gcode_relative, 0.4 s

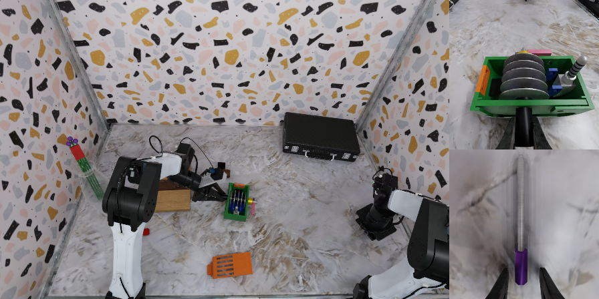R 240 -426 17, 8 -21 -97, -92 -38 1, 33. L 351 66 53, -16 -85 -51, -98 17 1, 18. Camera -136 88 848, 66 -4 -75, -2 -100 3

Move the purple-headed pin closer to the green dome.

T1 G91 G1 X0.2 Y0.6 Z-0.1 A0.1 B-0.1 C0.1 S0.0
T2 G91 G1 X0.0 Y0.0 Z0.0 A0.0 B0.0 C0.0 S12.9
